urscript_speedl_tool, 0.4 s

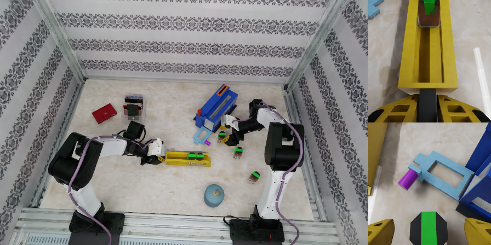R 184 893 500, -76 65 3, 4 -1 100, 62. L -88 925 398, 76 65 -2, -4 2 -100, 12. Camera 954, 1 85 53, 100 -1 0

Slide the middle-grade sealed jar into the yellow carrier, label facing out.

speedl(in_tool([-0.001, -0.001, 0.000, 0.00, 0.00, 0.00]), a=5) # right
rq_move(85) # right
speedl(in_tool([0.000, 0.000, 0.000, 0.00, 0.00, 0.00]), a=5) # left
rq_move(255) # left
